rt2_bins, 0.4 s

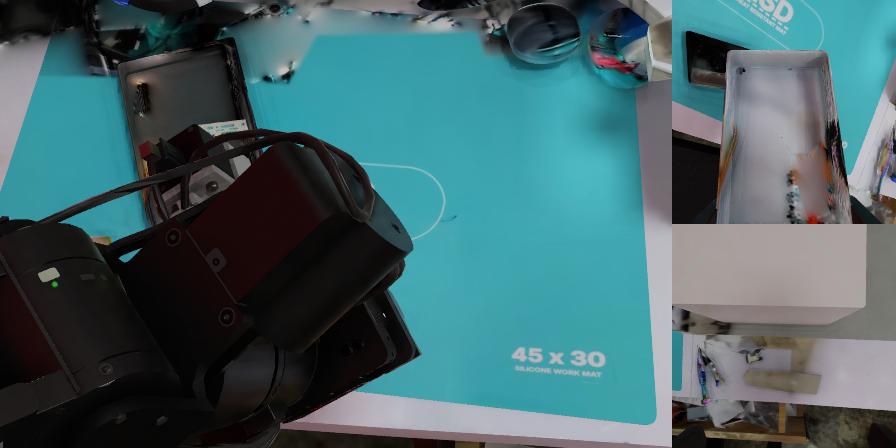R 276 -355 316, 46 2 -89, 0 -100 -2, 92. L 223 71 132, 41 -23 -88, 36 -85 39, 64. Camera -2 -6 703, 45 12 -88, 6 -99 -11

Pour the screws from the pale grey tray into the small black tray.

0 128 128 128 128 128 128 0 126 145 135 99 147 111 108
